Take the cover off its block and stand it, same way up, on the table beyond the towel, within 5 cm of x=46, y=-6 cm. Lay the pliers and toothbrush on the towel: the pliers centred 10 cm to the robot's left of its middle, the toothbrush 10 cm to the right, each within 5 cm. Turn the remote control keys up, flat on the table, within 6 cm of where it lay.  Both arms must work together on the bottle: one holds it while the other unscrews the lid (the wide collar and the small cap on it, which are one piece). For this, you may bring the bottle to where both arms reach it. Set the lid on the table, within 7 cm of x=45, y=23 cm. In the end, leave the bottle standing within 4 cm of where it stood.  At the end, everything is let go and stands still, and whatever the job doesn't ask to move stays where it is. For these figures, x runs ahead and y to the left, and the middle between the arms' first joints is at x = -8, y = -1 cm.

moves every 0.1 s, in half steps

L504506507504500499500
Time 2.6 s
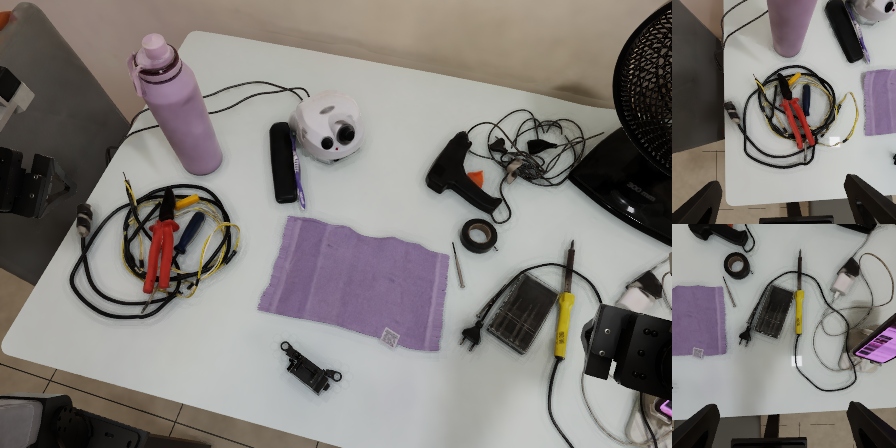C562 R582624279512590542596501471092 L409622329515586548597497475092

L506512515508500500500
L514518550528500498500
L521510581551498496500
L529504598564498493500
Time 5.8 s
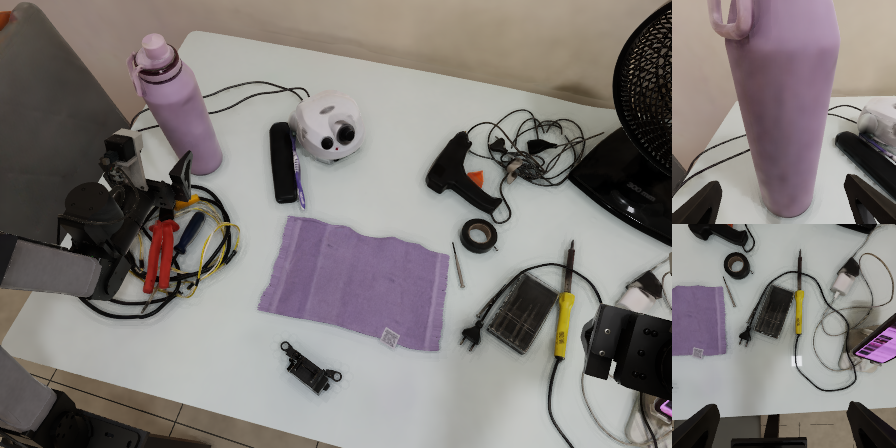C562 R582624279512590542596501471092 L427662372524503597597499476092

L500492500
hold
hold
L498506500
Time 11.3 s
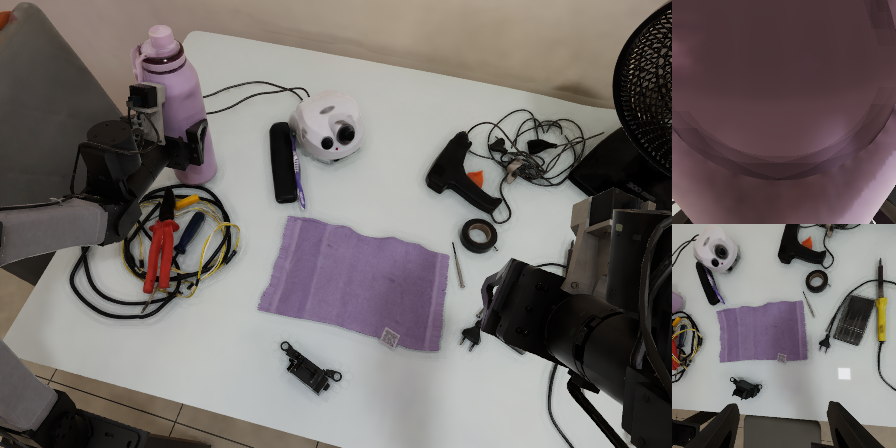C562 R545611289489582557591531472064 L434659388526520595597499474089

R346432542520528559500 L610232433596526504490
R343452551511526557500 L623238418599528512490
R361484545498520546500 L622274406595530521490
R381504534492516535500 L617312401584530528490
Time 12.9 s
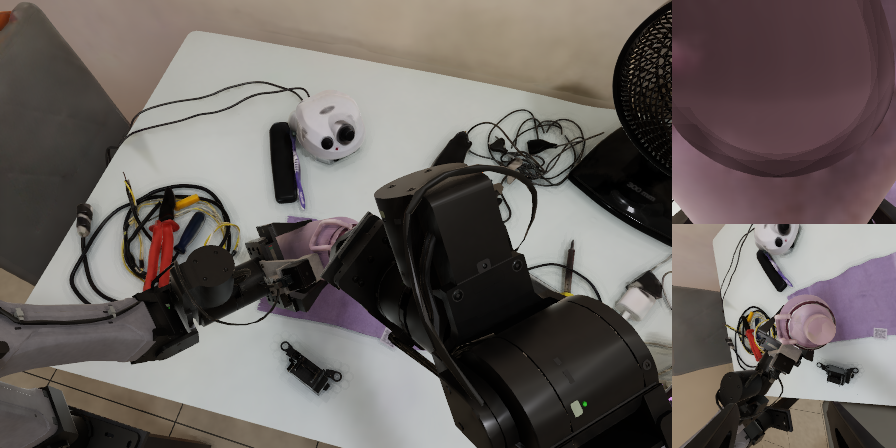C562 R510609296469576557573557463064 L497661324583522552534553422089

L513386474527508459490
L507386486525504459490
L506386490524504462490
L504386491524504462490
L504386491524504462490
L504386491524504462490
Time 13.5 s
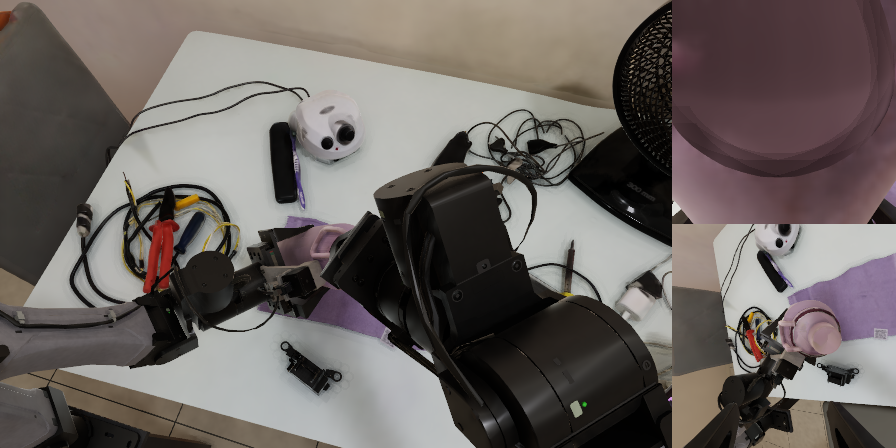C562 R510609296469576557573557463064 L497661322584521550533553422089

L504388493524502462490
L507388496524502462490
L509392502524500462490
L508400506522500464490
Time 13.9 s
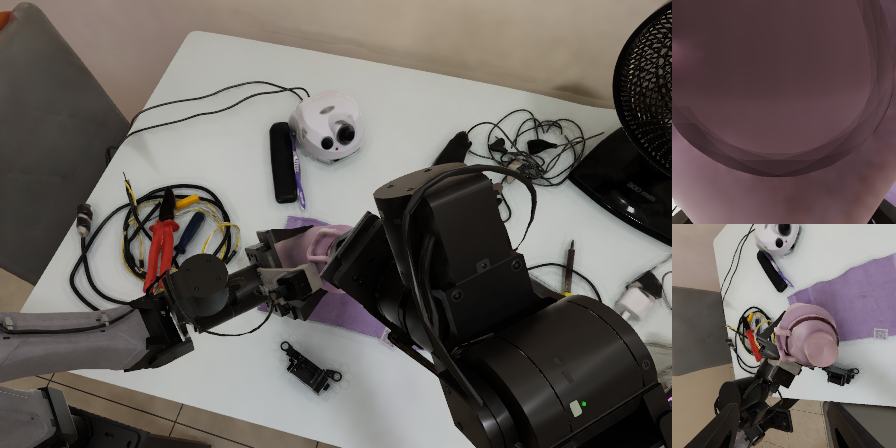C562 R510609296469576557573557463064 L497657321585516549534554423089

L506414507519498469490
L503428505516498474490
L503438505515498476490
L503448505512498481490
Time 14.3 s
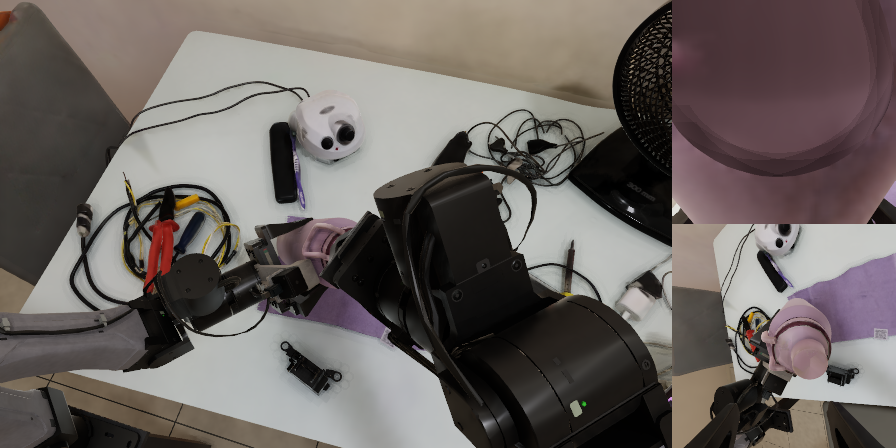C562 R510609296469576557573557463064 L498652321586508550538555425089

L503460503511498485490
L501472504508498490490
L501480504504498493490
L501486504
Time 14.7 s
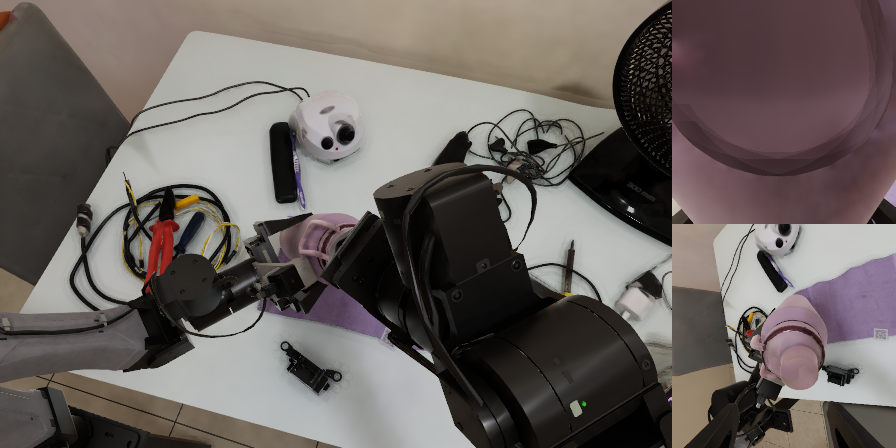C562 R510609296469576557573557463064 L498649321587503550540555427089

L500490502
L500490502
L500490502
L500490502
L500490502
L500490502
L500490502
L500490502
L502490501
L502490501
R503510512494500499500 L502490501
R505520521489498498500 L502490501
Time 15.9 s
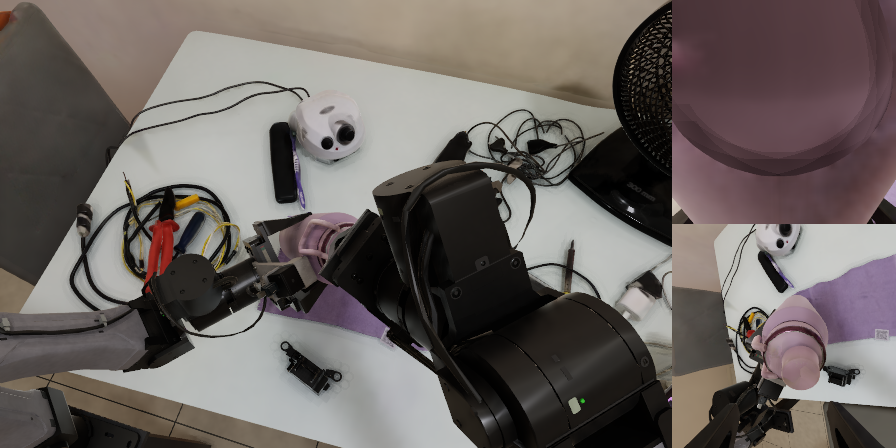C562 R509609297469576557573558463064 L498649321586503550540555427089

R501538529483498496500 L502490501
R500552525478496495500 L502490501
R499550515480496494500 L502490501
R501542504482496494500 L502490501
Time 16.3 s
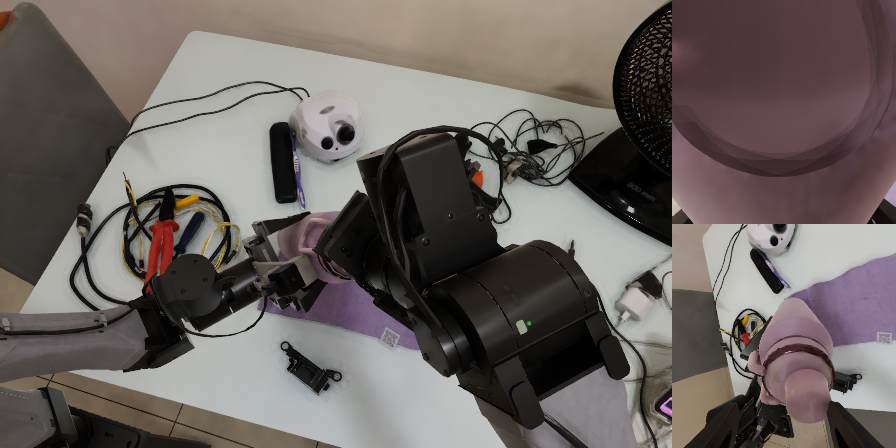C562 R508613303471579553573555459064 L498649322585504552541555427089

R503532495485496495500 L503486497503504495490
R503532495486496495500 L505486497503504495490
R503532493487496497500 L505486497503504495490
R503530493487496497500 L505486497503504495490
R503532493487496497500 L505486497503504495490
R503530493487496497500 L505486497503504495490
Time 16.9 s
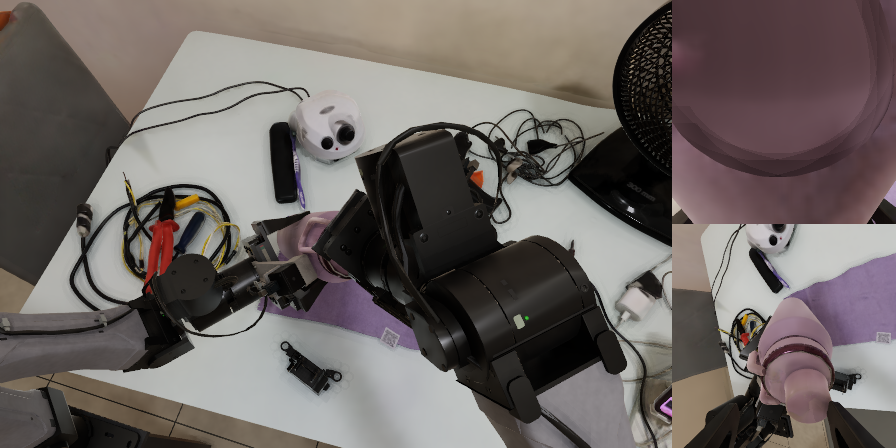C562 R508613303471580553574554459064 L498649322585504552541555427089

R503530493487496497500 L505486497503504495490
R503528493489496496500 L505484497503504493490
R501524494489498496500 L505480497504504493490
R501518494493498497500 L503476497506504490490
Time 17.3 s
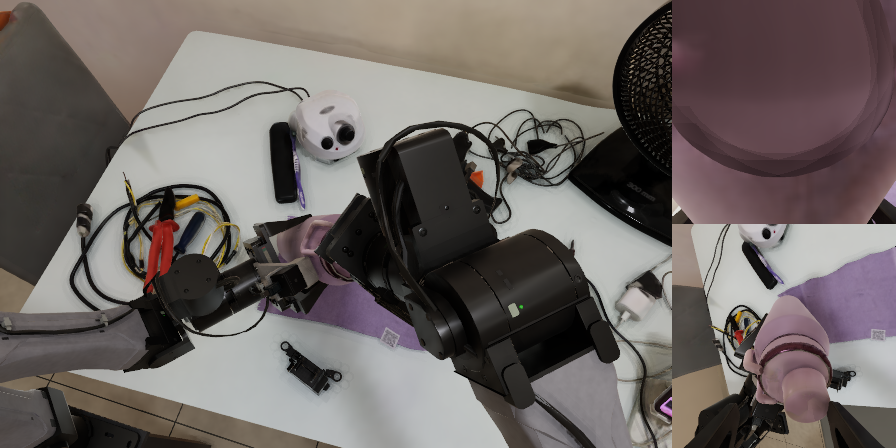C562 R509616303471582549575551458064 L498651321586507551539555426089

R499510496 L502470500506502490490
R497504497 L502468500507502488490
L502464501507500488490
L502464501507500488490
L502464501507500488490
